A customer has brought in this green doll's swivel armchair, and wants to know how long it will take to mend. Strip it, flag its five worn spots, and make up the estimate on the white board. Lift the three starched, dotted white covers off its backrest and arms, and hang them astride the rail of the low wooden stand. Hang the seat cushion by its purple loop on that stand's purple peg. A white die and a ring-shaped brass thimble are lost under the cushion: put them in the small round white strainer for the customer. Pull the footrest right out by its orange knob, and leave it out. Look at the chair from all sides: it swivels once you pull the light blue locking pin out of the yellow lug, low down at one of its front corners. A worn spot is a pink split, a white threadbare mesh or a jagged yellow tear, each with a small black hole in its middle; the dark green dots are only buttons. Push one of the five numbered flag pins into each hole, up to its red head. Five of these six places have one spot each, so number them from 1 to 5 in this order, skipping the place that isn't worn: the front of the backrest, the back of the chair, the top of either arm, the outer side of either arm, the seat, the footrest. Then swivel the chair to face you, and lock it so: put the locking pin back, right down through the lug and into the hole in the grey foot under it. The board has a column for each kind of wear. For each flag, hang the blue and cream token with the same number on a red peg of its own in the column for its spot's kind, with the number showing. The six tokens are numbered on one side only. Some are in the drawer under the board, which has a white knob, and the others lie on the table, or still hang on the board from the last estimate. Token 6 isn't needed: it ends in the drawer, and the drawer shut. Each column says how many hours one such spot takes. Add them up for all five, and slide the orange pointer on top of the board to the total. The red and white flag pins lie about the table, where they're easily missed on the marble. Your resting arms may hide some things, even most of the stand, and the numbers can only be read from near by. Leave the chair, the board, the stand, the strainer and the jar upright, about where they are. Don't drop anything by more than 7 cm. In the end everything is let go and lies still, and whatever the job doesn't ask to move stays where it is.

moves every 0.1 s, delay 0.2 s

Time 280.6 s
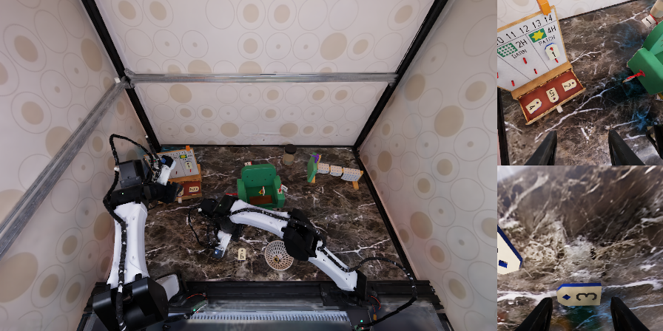C551 R483718334500600503407499536055 L432665356524573564594499465052

R539444506497538520500 L532541477489530518500
R543448507497541521500 L538551474487535520500
R545455506496542521500 L538555472486537521500
R547463504494542521500 L536552474488537521500
R548468504494542521500 L535550475490538521500
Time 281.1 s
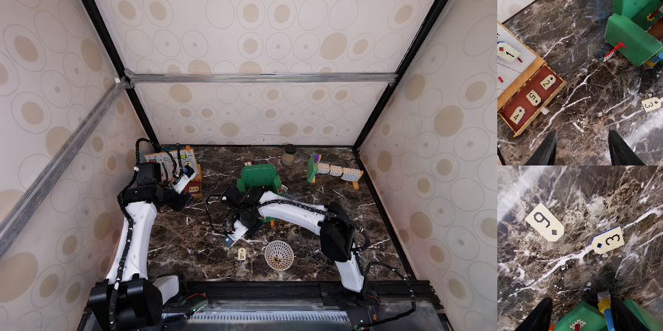C551 R503702334485599503433488573055 L446677351531583546574509433052

R548472505495542522500 L534549475491538521500
R548476504496541522500 L534548476492539521500
R549479503496541522500 L533547477493539520500
R550481503497540523500 L532546478494539520500
R551482503498539523500 L530544479494537519500
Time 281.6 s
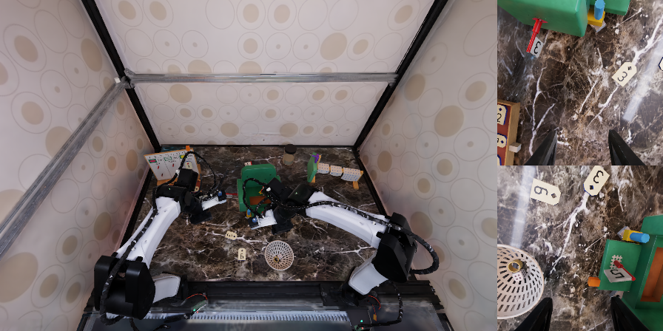C551 R528694334469595510483484597055 L464694342527594518527511404052

R552482502499538523500 L529542479494536518500
R551482502500537523500 L523536481495531515500
R551484501501536523500 L518530482495526512500
R551485501502535523500 L510520487497518509500
R552485502503534523500 L506514490497512506500
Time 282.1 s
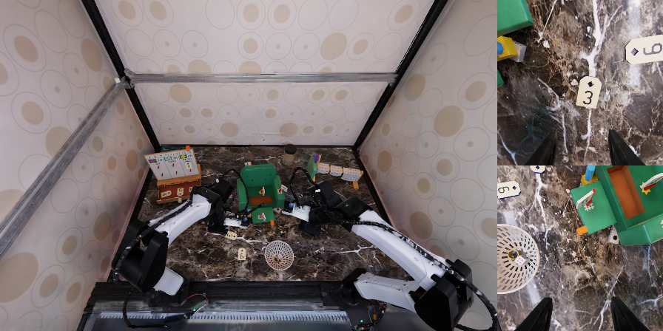C551 R553689334458586530539487591055 L479709335514599501480504402052

R551484503506531522500 L501507494498506504500
R550485503507529520500 L498503496498503503500
R542489501507524517500 L497501498499502502500
R535491501507520514500 L497501498
R522495500505513510500 L496501497
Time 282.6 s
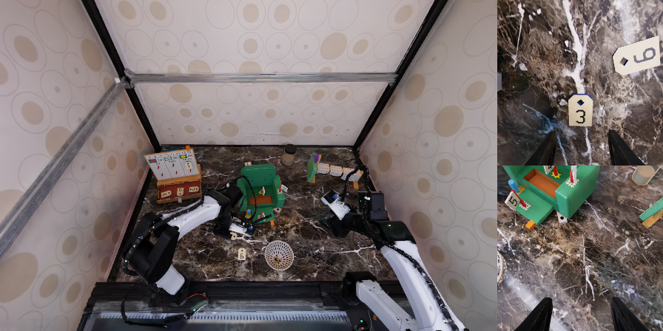C551 R578684336462573557580495559055 L481712333510599498471501404052

R515497500504509506500 L496501497499501502500
R505499499503503504500 L496501497
R500500499503500503500 L497501497
R497500499503499502500 L497501497
R496500499503498502500 L498501497
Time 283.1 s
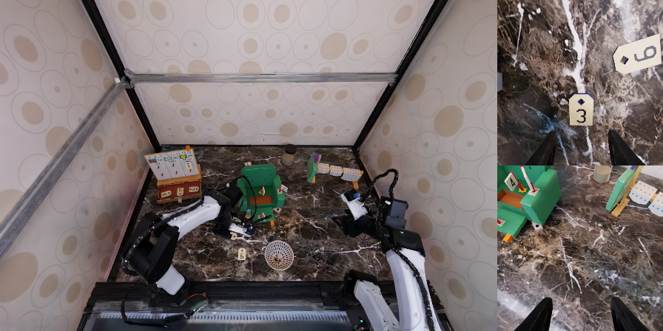C551 R586683336467569564589500546055 L481712333510600499470502405052

R496500499503498501500 L498501498
R497500499503499501500 L499501498
R498499500503499501500
R499497501503499500500
R500497502
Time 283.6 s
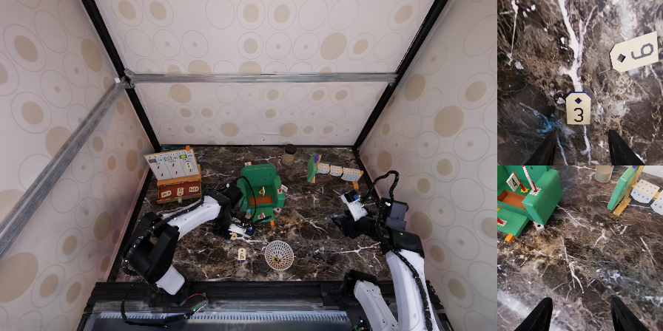C551 R585683335465568564588501547055 L480712333509600498470500405052

R501498502
R501499502
hold
hold
hold
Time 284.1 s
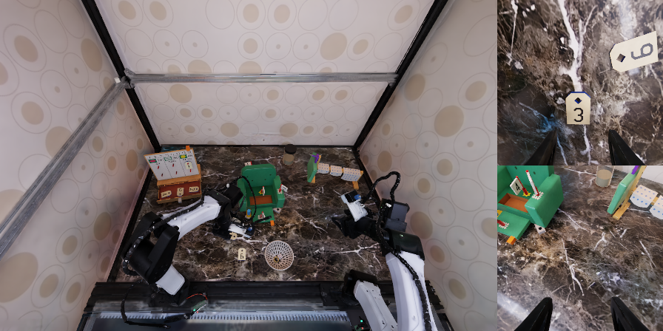C551 R585682336465566566588500547055 L480712333509600498470500405052

hold
L500507501
L501514502
L501519503
L502519504500499500500
L503514506
L503511506
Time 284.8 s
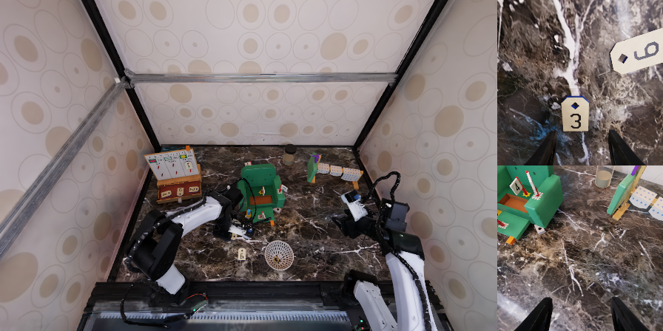C551 R585682336465566566588499547055 L480717332507600495470498405052

L502510505
L501509504
L501509504
L501510503
L501509503
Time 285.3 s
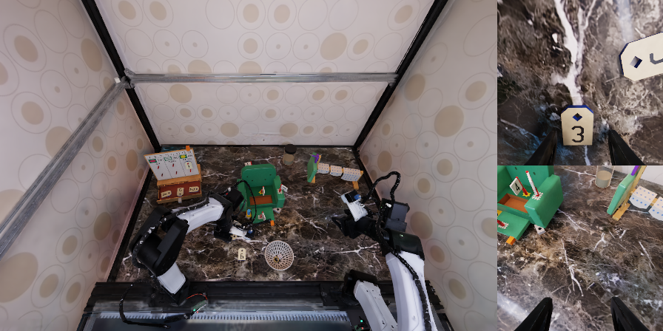C551 R585682336465566566588499547055 L480720333507600496470498405052

L501506503
L501503503
L501502503
L501503503
L501503503
L501503503
L501502503
L501503503
L501501503502499499460
L501500503502499499460
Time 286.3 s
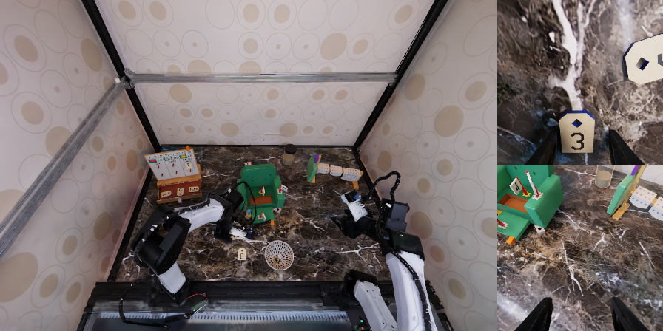C551 R585682336465566566588499547055 L480722333507600496470498405052

L501500503501499499467
L500500502501499499472
L501500502501499499472
L500500502501499499472
L501500502
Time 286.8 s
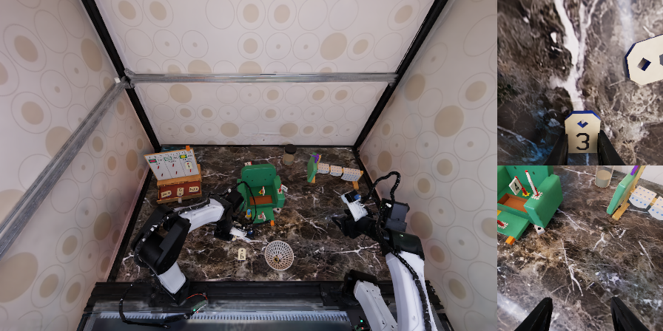C551 R585682336465566566588499547055 L480722333508600496470499405029

L501500502
L501500502
L501500502
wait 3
L498494497499499501490
L496488494497499501490
L492473504502491497490
L489458516508484492490
L479456531515474486490
L470463539518467482490
L462475538517464481490
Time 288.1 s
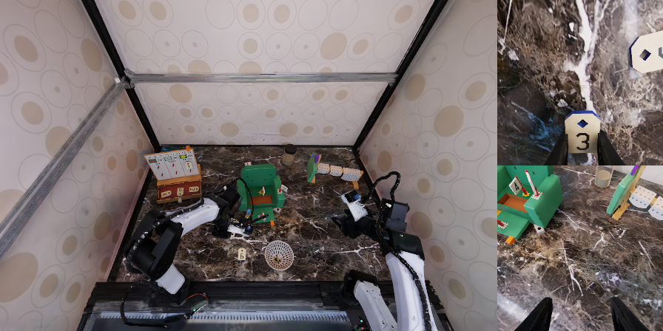C551 R585682336465566566588499547055 L477713337514599506484508402029

L460480537517464480490
L461477540519464479490
L461473544522465478490
L460470546524465478490
L459468547526466477490
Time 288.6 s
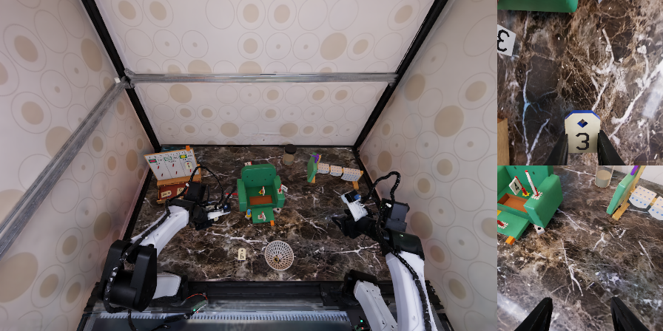C551 R585682336465566566588499547055 L457708349523590536538525411029

L456465548528466477490
L453462550530467477490
L452459549532468478490
L451457548533470479490
L452459545533472481490
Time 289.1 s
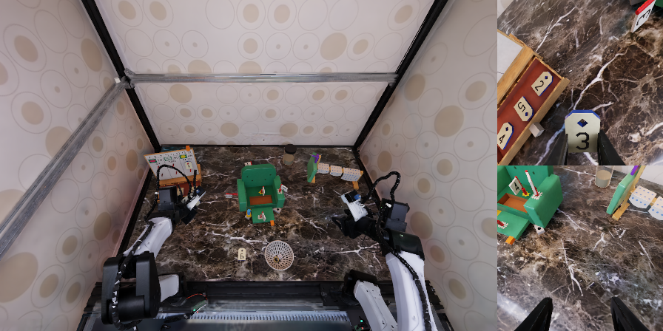C551 R585682336465566566588499547055 L437703362517571569581529449029

L452461543532474482490
L454461539532476484490
L454459537532477485490
L454458535533479487490
L452458533533479488490
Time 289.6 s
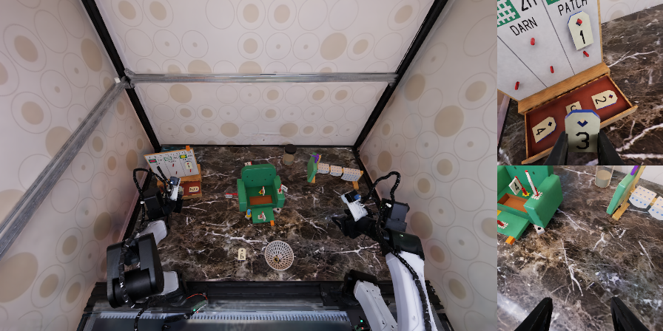C551 R585682336465566566588499547055 L420698374502546589598518489029

L452461531532479489490
L452463530531480490490
L459467531526484494490
L465471531521488498490
L477475525515493501490
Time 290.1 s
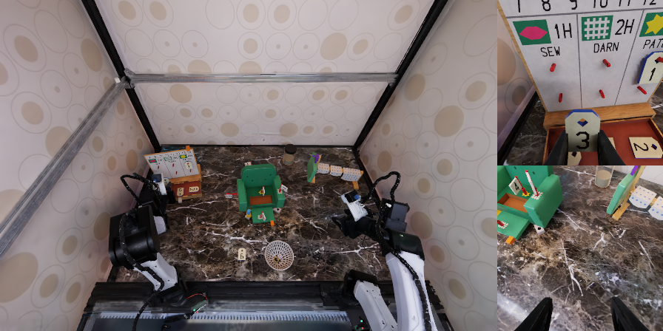C551 R585682336465566566588499547055 L406698384485525596599500515029

L485481519510496503490
L489483512507498503490
L491484509506498503490
L492485508505498503490
L492486507505498503490
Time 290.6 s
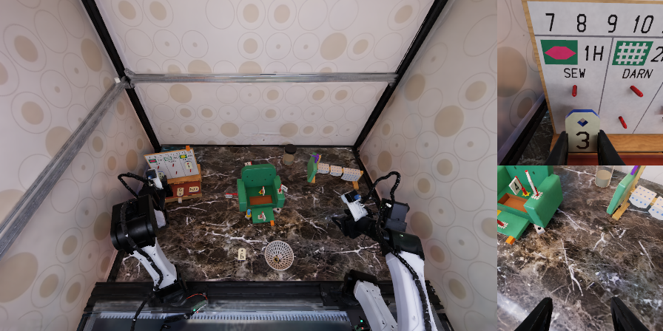C551 R585682336465567566588499547055 L402696389482517597598497519029

L492486507505498503490
L492487507505498503490
L493488505504498503490
L495493502503498502490
L497497501
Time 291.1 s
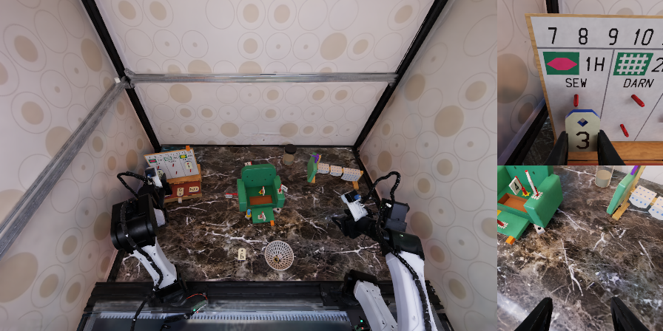C551 R585682336465567566588499547055 L401693391481514597598498519029

hold
hold
hold
hold
hold
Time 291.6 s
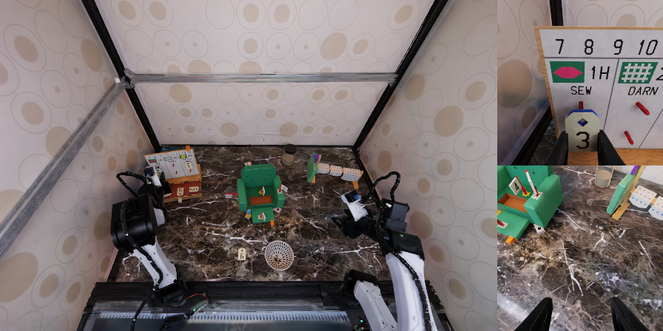C551 R585682336465567566588499547055 L400692391479512597598498521029

L499501500
L498502501
L498502501
L499501502
hold
L500500502
L500502502
L501502502
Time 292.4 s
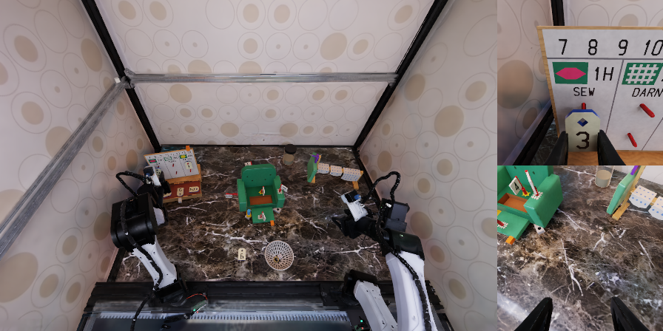C551 R585682336465567566588499547055 L399692392479512597598498521029

L501502502
L501501502
L501501502
L501502502
L501502502
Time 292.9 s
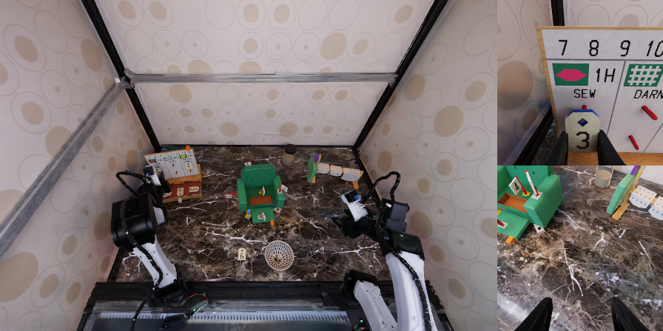C551 R585682336465567566588499547055 L399693392479512597598498521029

L501503502
L501502502
L502503502
L502502502
L502502503
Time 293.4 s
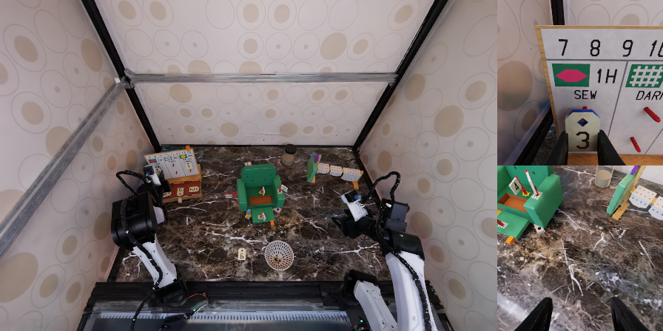C551 R585682336465567566588499547055 L398693393479512597598498521029

L501502503
L501503504
L501503503
L501503502
L502504501
L502504501
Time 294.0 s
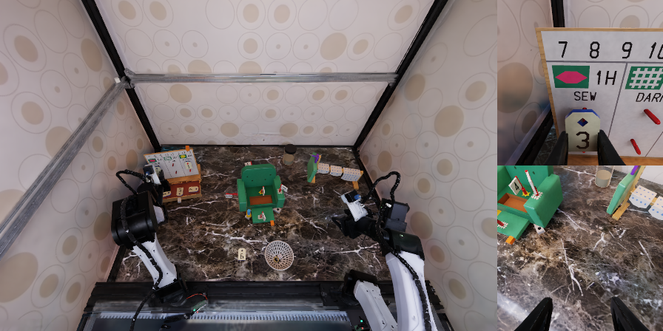C551 R585682336465567566588499547055 L398692394479511597598499521029

L502504501
L501504501
L500504500
L500504500
L501504500
L501503500
L501504500
L501503500
L501503500
L501503500
L501503500
L500503500
L500502500
hold
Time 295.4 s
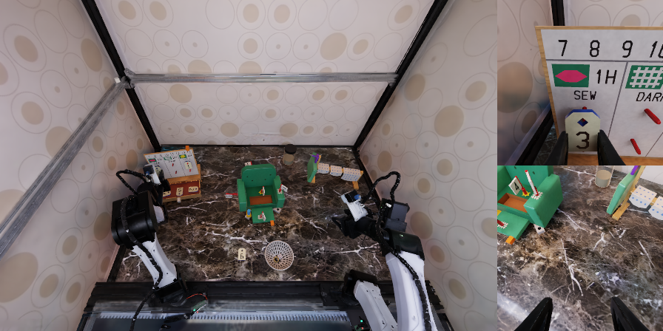C551 R585682336465567566588499547055 L398693394479512597598499522029

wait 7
L501498501
L501498503
L500498503
L500498504
L499499505501501501490
L499499506
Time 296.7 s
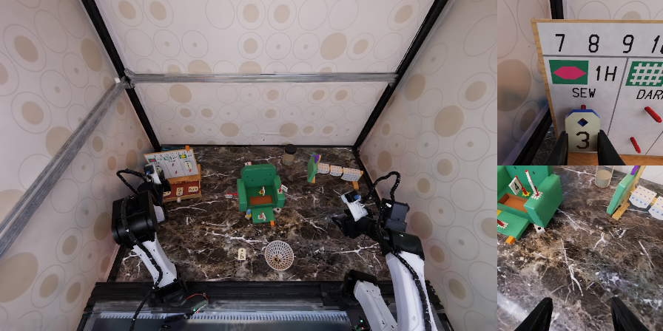C551 R585682336465567566588499547055 L398694394479513597598498521029

L499500506
L499500506
L499499504
L499499503
hold
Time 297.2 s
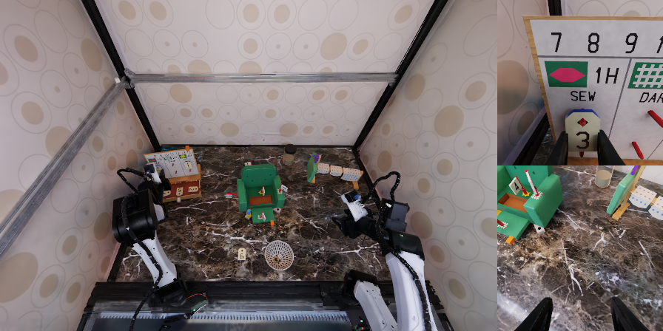C551 R585682336465567566588499547055 L398694396480513597598498520029

hold
hold
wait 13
L500498500500500500514
L500498500500500500509
L500498500500500500508
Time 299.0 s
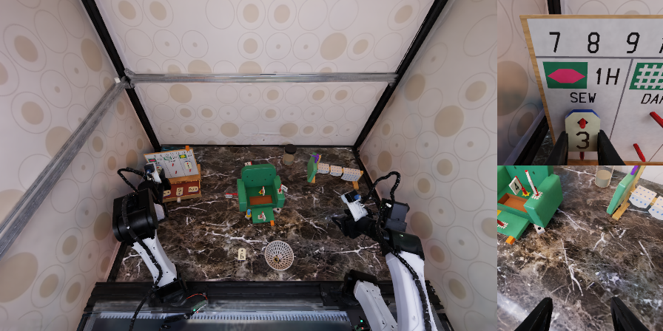C551 R585682336465567566588499547055 L398694397480512597598499520029

hold
hold
hold
hold
hold
L501498500
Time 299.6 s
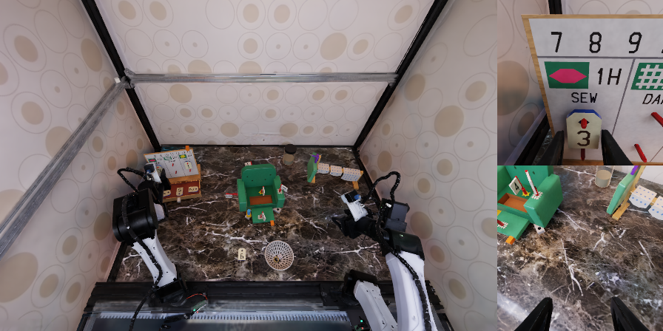C551 R585682336465567566588499547055 L398694397480513597598499521038

L500498500
L500497500
L500497500
L500497500
L500497499
L500497500
L500498500
L500498500
L500498500
L500498500
L500498500
L500498500
L501498500
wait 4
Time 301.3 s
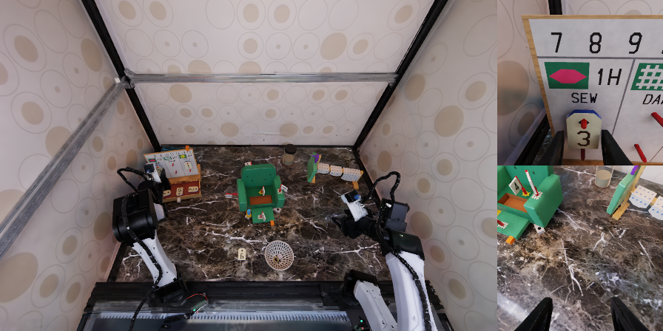C551 R585682336465567566588499547055 L398694397480513597598499521038

L500498495501499500514
L501496490501499500514
L509495477501497500508
L517496465500495499500
L533500477499494499500
L546501495499495499500
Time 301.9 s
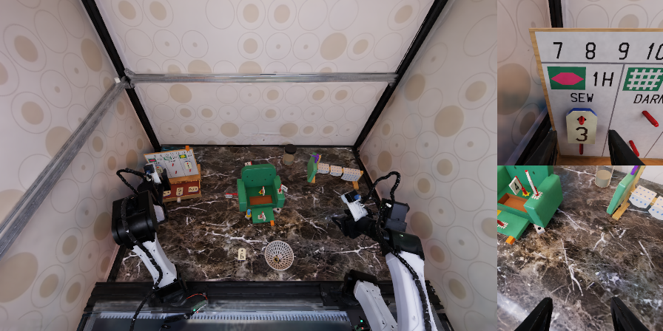C551 R585682336465567566588499547055 L400692391479512597598499521051

L555504509499496499500
L553510509497496498500
L541510506497495498500
L532510505498495498500
L521509504498496498500
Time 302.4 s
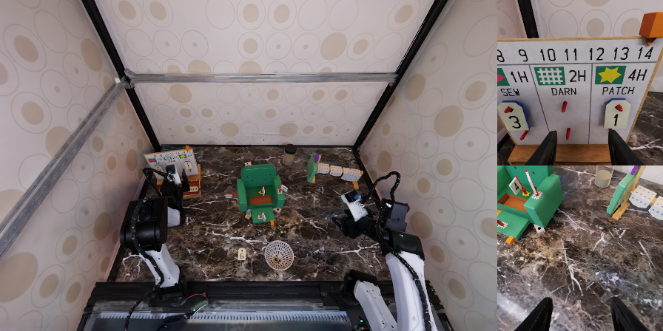C551 R585682336465567566588499547055 L425690394483512598599501517051

L514509505498498498500
L505511503497498498500
L500514501497497498500
L498515500496497498500
L498516500496498498500
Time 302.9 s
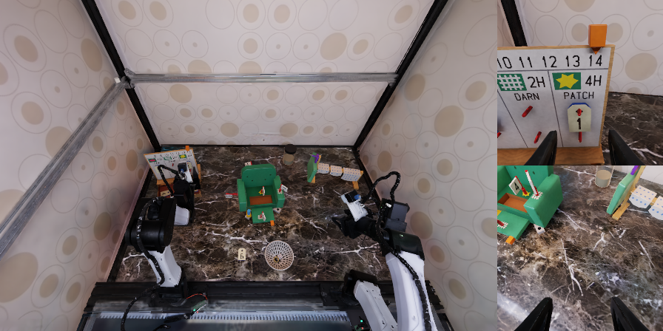C551 R585682336465567566588499547055 L432688395483510598599501517051

L498516500496498498500
L499516500496498498500
L499514500496498498500
L500510500497499499500
L499505500
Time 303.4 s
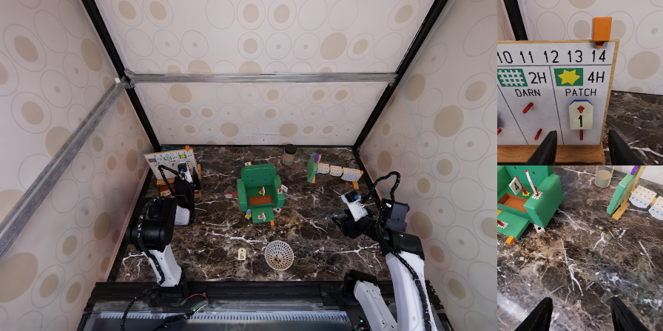C551 R585682336465567566588499547055 L432691395482512598598500519051

L499503500
hold
hold
hold
hold
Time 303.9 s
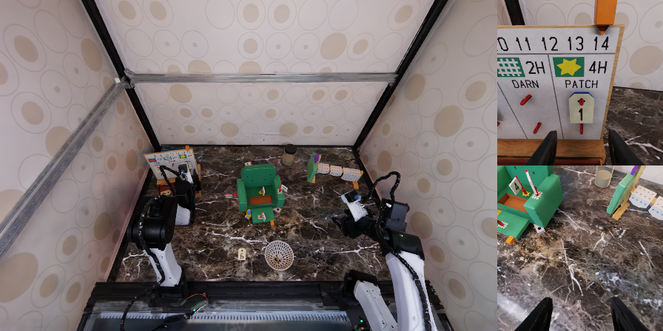C551 R585682336465567566588499547055 L432692395481514597598500519051

L499500507
L498502513501500499500
L498503517
L498503515
L498501511
L497500509
